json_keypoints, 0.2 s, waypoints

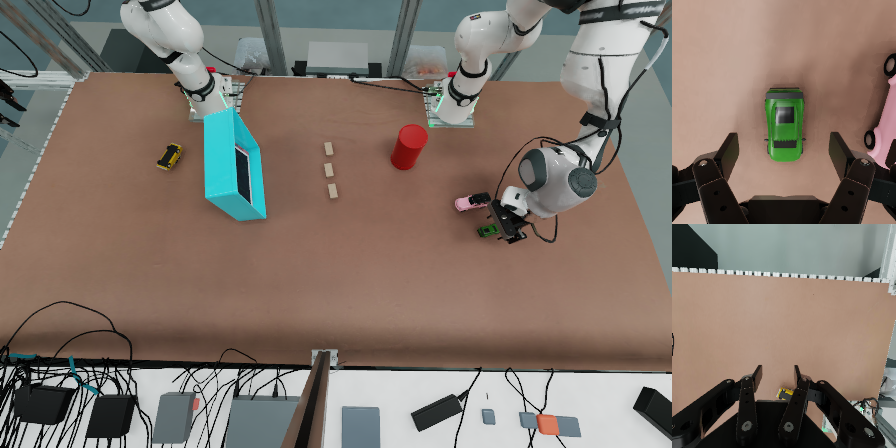R 309 -921 301, 0 0 -100, -100 -2 0, 55. L 547 601 47, 0 0 -100, -96 -28 0, 80. Camera 840 28 931, -32 0 -95, -2 100 1
{"right": {"points": [309.0, -921.2, 421.3, 346.3, -920.1, 301.2, 271.3, -922.0, 301.3]}, "left": {"points": [547.5, 601.4, 166.6, 499.5, 586.9, 46.6, 595.4, 614.8, 46.5]}}

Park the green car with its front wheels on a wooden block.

{"right": {"points": [309.5, -922.0, 421.1, 346.8, -920.9, 301.1, 271.9, -923.0, 301.1]}, "left": {"points": [544.8, 598.0, 169.8, 496.8, 584.3, 49.7, 593.3, 611.5, 49.9]}}
